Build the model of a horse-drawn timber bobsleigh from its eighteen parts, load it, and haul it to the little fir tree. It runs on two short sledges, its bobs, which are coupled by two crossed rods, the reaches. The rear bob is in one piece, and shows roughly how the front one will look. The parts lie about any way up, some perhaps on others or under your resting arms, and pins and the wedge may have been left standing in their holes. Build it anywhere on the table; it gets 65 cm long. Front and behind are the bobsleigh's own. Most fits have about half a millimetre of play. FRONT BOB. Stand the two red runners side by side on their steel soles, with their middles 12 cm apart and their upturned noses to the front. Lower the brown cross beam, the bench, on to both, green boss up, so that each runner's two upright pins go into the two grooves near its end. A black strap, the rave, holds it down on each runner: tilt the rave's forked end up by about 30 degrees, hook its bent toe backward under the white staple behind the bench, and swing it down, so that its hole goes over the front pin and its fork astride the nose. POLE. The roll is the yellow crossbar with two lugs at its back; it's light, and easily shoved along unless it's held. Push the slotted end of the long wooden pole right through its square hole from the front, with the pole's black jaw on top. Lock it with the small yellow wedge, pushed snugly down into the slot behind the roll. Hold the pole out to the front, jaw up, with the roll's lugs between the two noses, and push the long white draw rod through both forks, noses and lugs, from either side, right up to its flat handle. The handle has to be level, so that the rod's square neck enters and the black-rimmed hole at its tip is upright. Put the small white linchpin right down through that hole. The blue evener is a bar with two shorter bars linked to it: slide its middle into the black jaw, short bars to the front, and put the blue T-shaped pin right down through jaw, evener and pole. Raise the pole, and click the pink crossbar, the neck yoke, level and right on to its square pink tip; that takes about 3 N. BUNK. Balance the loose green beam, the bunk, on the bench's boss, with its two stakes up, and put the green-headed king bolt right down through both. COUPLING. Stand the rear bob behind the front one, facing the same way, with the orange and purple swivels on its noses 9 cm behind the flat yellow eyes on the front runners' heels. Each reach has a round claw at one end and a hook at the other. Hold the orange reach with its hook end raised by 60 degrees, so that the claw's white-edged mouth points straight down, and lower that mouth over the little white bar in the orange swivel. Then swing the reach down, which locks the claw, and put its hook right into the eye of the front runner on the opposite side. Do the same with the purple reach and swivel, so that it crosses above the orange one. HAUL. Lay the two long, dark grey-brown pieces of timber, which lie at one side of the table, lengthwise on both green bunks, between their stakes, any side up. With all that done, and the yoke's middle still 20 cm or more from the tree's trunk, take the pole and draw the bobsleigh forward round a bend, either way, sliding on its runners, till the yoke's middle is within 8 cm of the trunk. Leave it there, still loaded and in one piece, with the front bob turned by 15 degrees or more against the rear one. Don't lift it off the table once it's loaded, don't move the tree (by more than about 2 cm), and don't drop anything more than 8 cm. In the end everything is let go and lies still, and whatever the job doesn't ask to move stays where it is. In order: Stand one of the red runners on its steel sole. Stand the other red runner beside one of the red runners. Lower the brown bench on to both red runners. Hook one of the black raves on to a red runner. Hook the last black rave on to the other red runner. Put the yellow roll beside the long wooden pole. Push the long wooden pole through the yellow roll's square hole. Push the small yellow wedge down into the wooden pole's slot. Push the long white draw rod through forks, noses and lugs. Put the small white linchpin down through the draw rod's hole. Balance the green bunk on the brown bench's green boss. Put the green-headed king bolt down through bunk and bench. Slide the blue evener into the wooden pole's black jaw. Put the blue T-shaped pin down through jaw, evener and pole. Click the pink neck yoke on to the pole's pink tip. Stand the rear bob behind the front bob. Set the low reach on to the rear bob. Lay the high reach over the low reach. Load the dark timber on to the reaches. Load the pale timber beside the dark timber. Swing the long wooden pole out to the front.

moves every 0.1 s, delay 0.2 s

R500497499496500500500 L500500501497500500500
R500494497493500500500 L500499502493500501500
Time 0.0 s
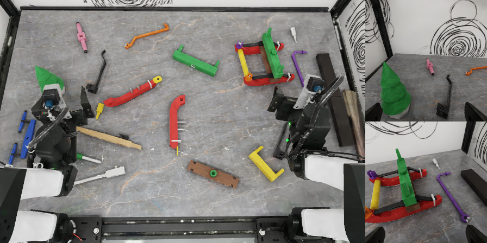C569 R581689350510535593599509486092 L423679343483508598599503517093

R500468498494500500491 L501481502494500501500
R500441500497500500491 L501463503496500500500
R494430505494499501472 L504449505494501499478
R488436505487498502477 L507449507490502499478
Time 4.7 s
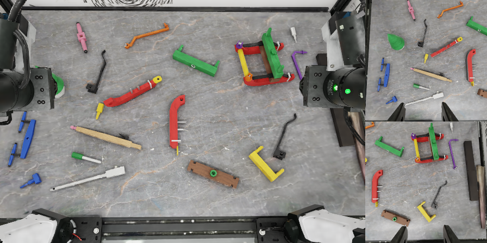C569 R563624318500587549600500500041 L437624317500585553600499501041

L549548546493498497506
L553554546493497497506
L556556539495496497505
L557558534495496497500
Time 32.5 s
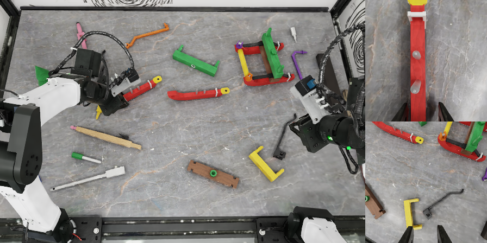C569 R569663314473586543586500552027 L458711350543586527552501414032

L500497504
L500498504
L499499503500500500494
L499500501500500500494
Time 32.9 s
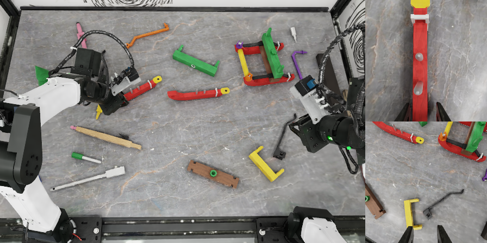C569 R569663314473586543585501552027 L458710351543586527553500415029

hold
L499501498
L499502498
L499502498
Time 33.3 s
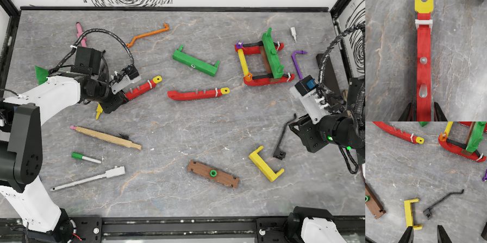C569 R569663314473586543585501552027 L458709352544586528553501415024

L499501498499500500484
L499501498499500500484
L499501498499500500493
L500501498499500500495
L500501498499500500495
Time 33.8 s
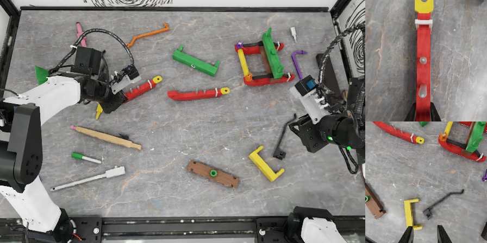C569 R569663314473586543585501552027 L458709352544586528553501415014

L500501498500500500494
L500501498
L500501498
L500501498
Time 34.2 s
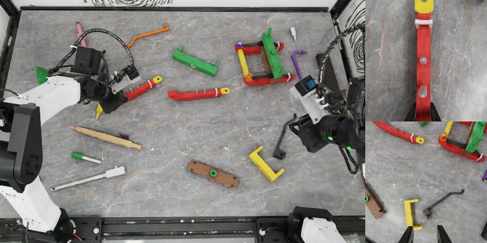C569 R569663314473586543585501552027 L458709352544586528553501415014

L499501498
L499501498
L499501498
L500501498
L500501498
L500501498
R491504503500490501500 L499490497498500501490
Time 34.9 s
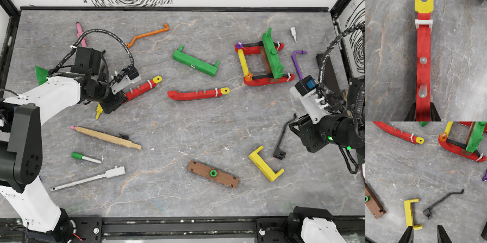C569 R569663314473586543585501552027 L458709352544585528553501415014

R483508505499480502500 L498479496497499501490
R471519510497468505500 L515465493498502501490
R463527513496459508500 L531451493500505501490
R456536512496454513500 L548445493503508500490
R453538510497452516500 L555444494506509499490
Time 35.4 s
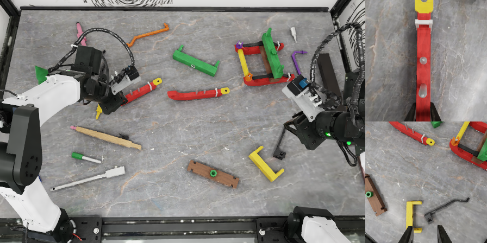C569 R565666316464586535575504566027 L460708349543587524552497415014

R455533505500456519500 L557453489506509499490
R458529502502461520500 L558462485505508499490
R467521498502471518500 L563474480505509498490
R473515495501478515500 L566482478506510497490
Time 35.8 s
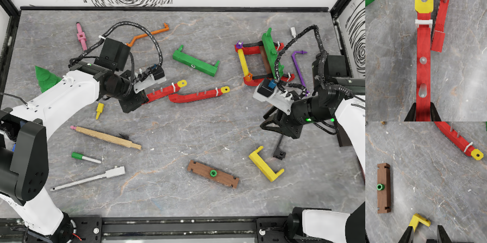C569 R554680321443582507538519590027 L478697345546587519540499408014

R481506493501486511500 L564496474506510497490
R487501493499491507500 L563508475506509496490
R491499491498495505500 L554517478506507497490
R493500491496497504500 L544525479504506498490
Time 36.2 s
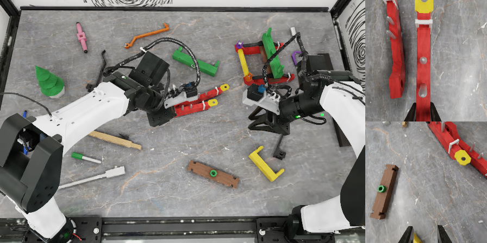C569 R548685323433574497517519597027 L499696332549586512525499403014

R493502489494498503500 L527523491504502498490
R494503489494498503500 L515519502504499497490
R495503489494499502500 L508508512505498497490
R497503490495499501500 L507500514506498497490
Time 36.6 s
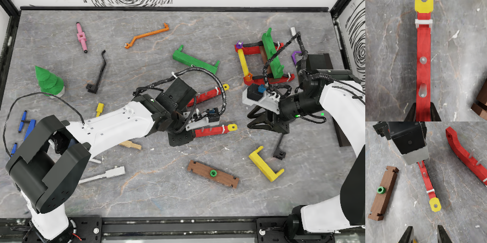C569 R547684323431573497514517598027 L511706321549587506516498401014

R499502492496500500500 L508493514506498496490
R499502494497500500500 L507493513505498497490
R500502495 L506494511504498497490
R500502497 L505494511504498498490
